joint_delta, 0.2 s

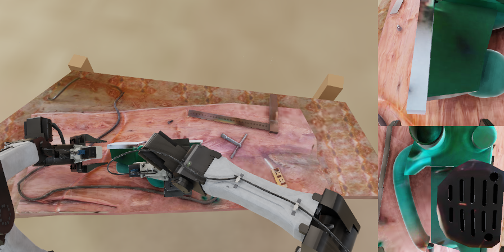R joints 56 100 83 -50 15 -41, 266 6 153, 42 17 -89, 90 3 43, 91. L joints 10 106 54 -26 57 102, 346 225 64, 25 -81 -53, -93 -4 -38, 63. Camera -12 -30 893, 47 -1 -88, -3 -100 0

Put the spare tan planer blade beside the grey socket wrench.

R501434501470513545501 L496474568469464477501
